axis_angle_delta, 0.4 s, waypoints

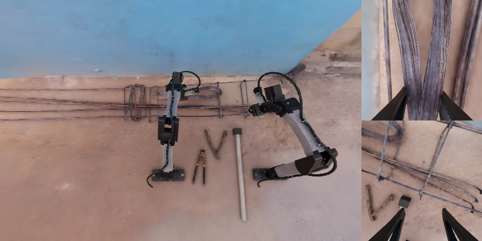R 370 -201 181, 27 10 -96, 35 -94 0, 69. L 513 198 61, 25 -34 -90, -97 -9 -24, 50. Camera 70 229 1076, 25 0 -97, -1 -100 0

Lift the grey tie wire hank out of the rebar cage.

right position: 0.0 0.0 0.0; gripper: 7.0
left position: 0.1 -3.4 -1.1; rotation: -1.00 -0.05 0.00 2.1; gripper: 1.1
